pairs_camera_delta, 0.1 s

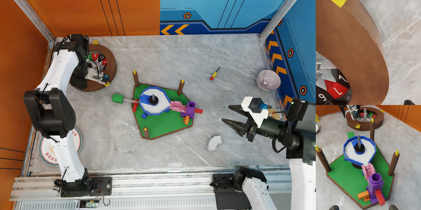R 228 29 592, -77 -31 55, 53 -80 29, 46. L -342 -111 861, -24 31 92, -11 93 -35, 66. Camera 837, 0 -36 -93

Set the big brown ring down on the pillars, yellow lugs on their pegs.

R: grip=-1 | L: position x=-3 y=+0 z=-1 rotation rx=-0.1 ry=-0.8 rz=+0.4
